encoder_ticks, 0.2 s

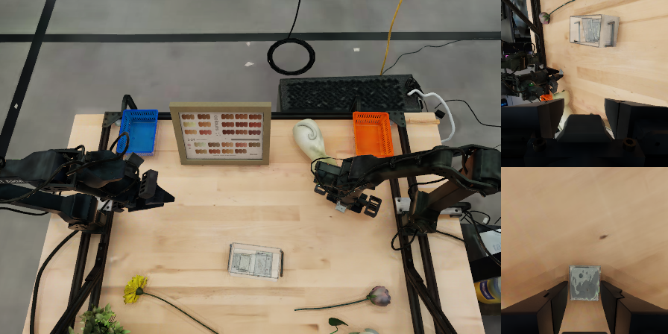R joints -18 88 36 -39 0 99, 61 -266 13, -1 -3 -100, 44 90 -3, 29. L joints 1 47 51 -45 1 -89, -12 203 255, -4 -75 -66, 2 66 -75, 45. Camera -275 -10 1047, 40 2 -91, 1 -100 -1
1846,3044,2457,1599,2044,3172,29,2062,2579,2625,1532,2062,1038,45

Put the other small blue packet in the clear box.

1848,3044,2457,1599,2044,3172,0,2062,2579,2625,1532,2062,1038,45
